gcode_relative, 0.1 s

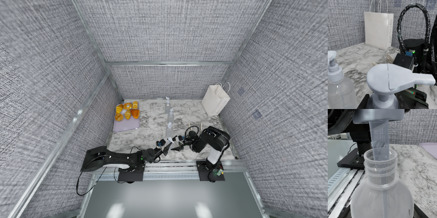R 137 -6 111, -17 98 -10, 99 17 -1, 65. L 131 10 212, 64 -76 -5, -76 -65 2, 29. Camera -120 56 905, 62 -1 -79, -1 -100 0

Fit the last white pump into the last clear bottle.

T1 G91 G1 X0.0 Y0.0 Z0.0 A0.0 B0.0 C0.0 S60.3
T2 G91 G1 X0.0 Y0.3 Z-0.4 A0.0 B0.0 C0.0 S17.9
